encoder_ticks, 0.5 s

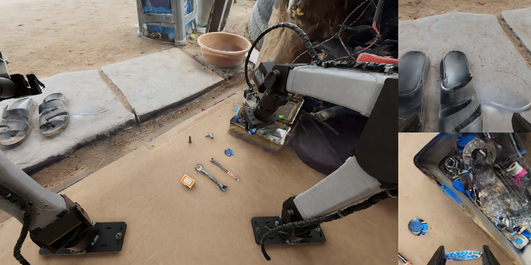R joints 10 90 67 -55 2 -2, 313 -229 100, 21 1 -98, 21 -98 3, 37. L joints 41 103 78 -14 21 11, 423 565 173, 78 20 -59, 30 -95 8, 93. Camera -93 8 541, 65 -7 -75, -4 -100 5
2166,3071,2810,1419,2067,2025,37,2513,3218,2935,1888,2287,2171,93

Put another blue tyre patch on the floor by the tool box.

2263,3117,2719,1377,2055,1924,35,2513,3218,2935,1888,2287,2171,93
